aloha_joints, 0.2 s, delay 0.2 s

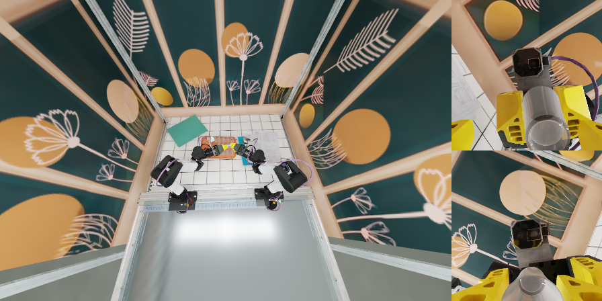R joints 33 82 20 77 -29 76, 269 -52 244, 48 84 23, 42 0 -91, 31. L joints -35 93 31 73 38 -66, 268 -11 230, 27 -95 15, -53 -2 85, 69. Camera -167 -11 946, 49 0 -87, -3 -100 -2
[-0.612, 1.620, 0.540, 1.283, 0.663, -1.155, 0.74, 0.580, 1.424, 0.343, 1.349, -0.498, 1.329, 0.33]

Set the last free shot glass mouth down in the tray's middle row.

[-0.611, 1.615, 0.537, 1.331, 0.660, -1.149, 0.76, 0.580, 1.424, 0.342, 1.349, -0.498, 1.329, 0.19]
